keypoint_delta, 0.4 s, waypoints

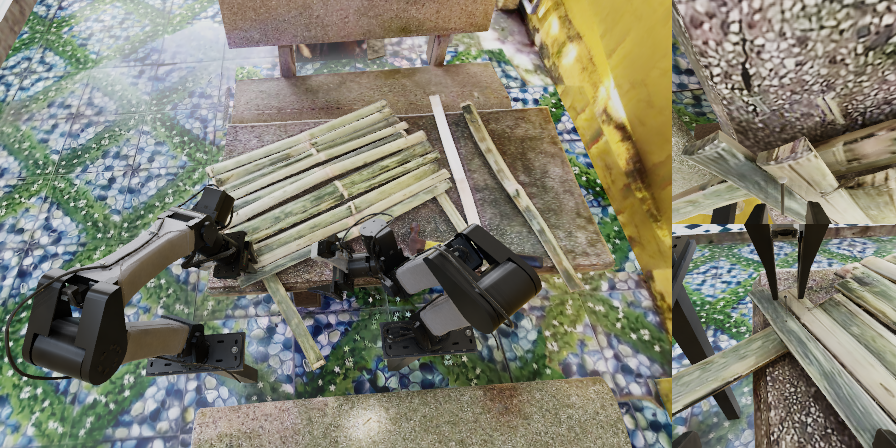R -52 801 293, -92 39 6, 6 1 100, 92. L -202 808 304, 37 93 1, 2 -2 100, 22. Camera 856, 0 89 46, 100 0 0

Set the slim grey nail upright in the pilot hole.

R500500500500500500500500500 L500510504495504493496498484
